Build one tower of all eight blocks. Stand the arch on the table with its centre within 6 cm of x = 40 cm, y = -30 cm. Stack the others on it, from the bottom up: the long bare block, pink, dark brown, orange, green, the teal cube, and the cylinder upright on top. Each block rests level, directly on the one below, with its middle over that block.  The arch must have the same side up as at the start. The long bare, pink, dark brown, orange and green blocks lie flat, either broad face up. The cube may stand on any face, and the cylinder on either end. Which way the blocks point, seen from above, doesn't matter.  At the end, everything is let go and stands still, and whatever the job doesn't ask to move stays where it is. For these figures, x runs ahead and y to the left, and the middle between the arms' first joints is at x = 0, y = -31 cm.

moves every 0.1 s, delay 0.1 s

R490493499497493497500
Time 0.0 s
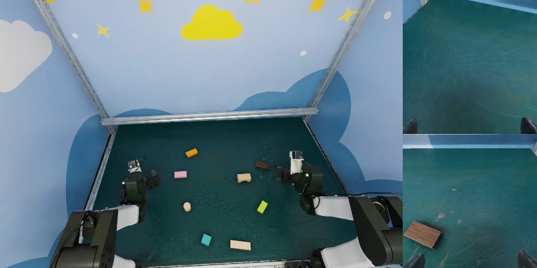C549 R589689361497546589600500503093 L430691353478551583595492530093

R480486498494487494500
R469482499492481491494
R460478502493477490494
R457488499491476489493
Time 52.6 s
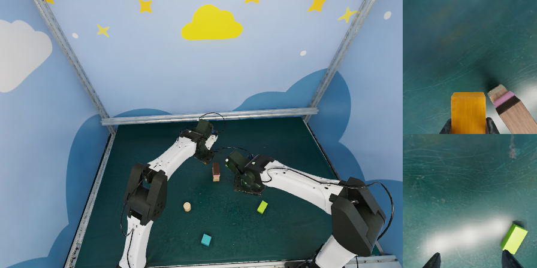C549 R543690331510596525597496475062 L504687369520593532587498451027

R531508484507515501500 L516482483505470497490
R527507489508515501495 L513483485505469497490
R524507491508515501495 L509485487505468498490
R517503497508512501500 L501488492504475498490
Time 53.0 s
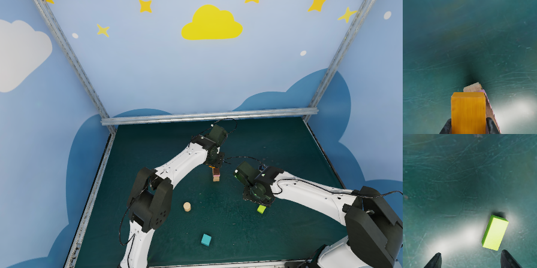C549 R552695324514596525593496463058 L512685363512592537597498474027

R515503498507512501500 L499490493504477499490
R514503499507511500500 L499491495504479499490
R515503498506510500500 L499491496504481500490
R513502498506510500500 L501493496504485500490
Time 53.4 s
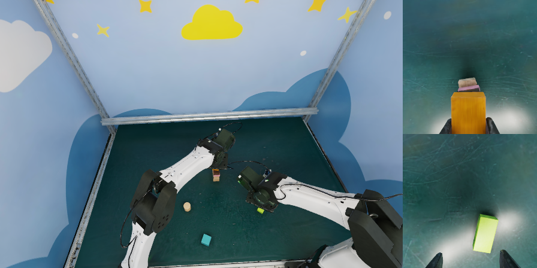C549 R555697322516595525589497454058 L513685360505592539600498493027

R511501499506510500500 L501495499504489500490
R511502499506510500500 L499499501503490500490
R510500499506507499500 L498499501503493501490
R510501499505508499500 L498502502502495501490
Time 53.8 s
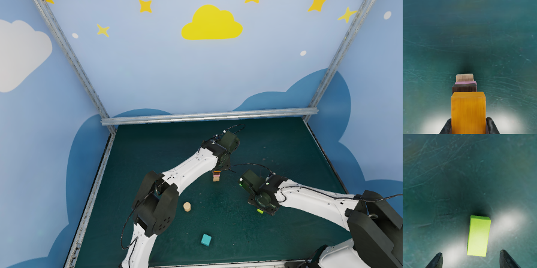C549 R557699321518595526585498448058 L514685360503591541600497501027

R509501500505509499500 L498504501502497502490
R509500500505508499500 L498505502502498502490
R509501499504506499500 L498505502502498502490
R509501499504505498500 L498506501502498502490
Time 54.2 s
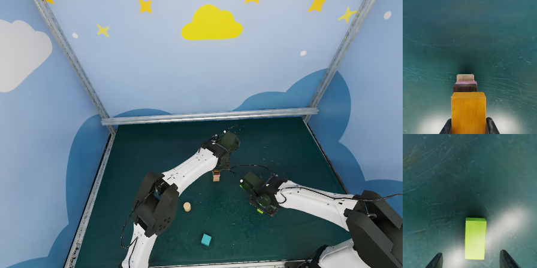C549 R558700321519595526581500441058 L514685360502591541600496503027

R507500500504503498500 L498506501502499502490
R507499500503502498500 L498506501
R506499500503501498500 L498506501
R506499500503501498500 L498507501
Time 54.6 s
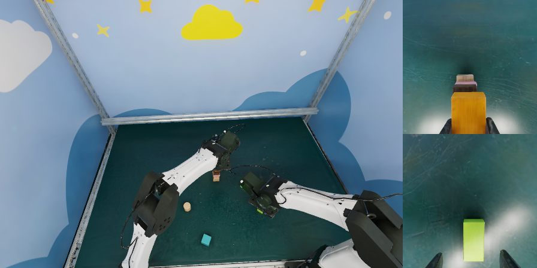C549 R558700321519595526580501440058 L514685360502591542600496504027

R507499500503500498500 L498506501
R505499500 L499504501
R503497501 L499502501
R500497502
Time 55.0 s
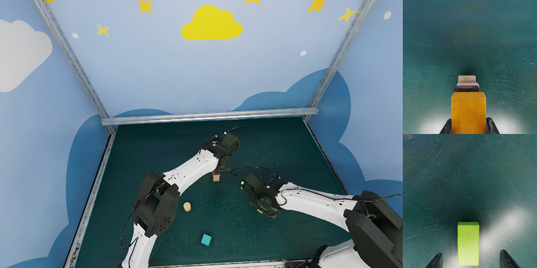C549 R560701321521594527579500439058 L514686360500590543600498504027

R500498501
hold
hold
hold
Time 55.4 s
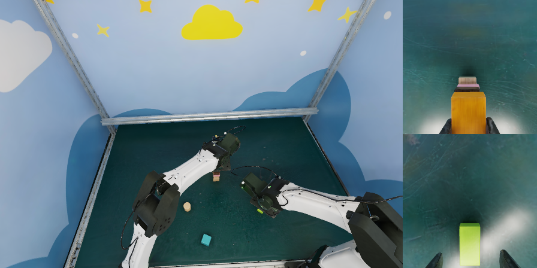C549 R560700321521593529579501439058 L514686360500590543600498504028

hold
R499506499 L500504499
R499511499 L500507499498500501490
R499512499 L500507499
R499512501 L500506500
R498513501499501500500 L500502500
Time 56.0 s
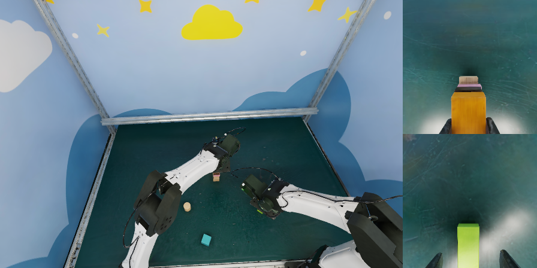C549 R560702321520593530580502439058 L513688360499591542600499504028

R499515500 L500501500
R500514499 L500501500499500500490
R500513499 L500501500
R499512500 L501501500
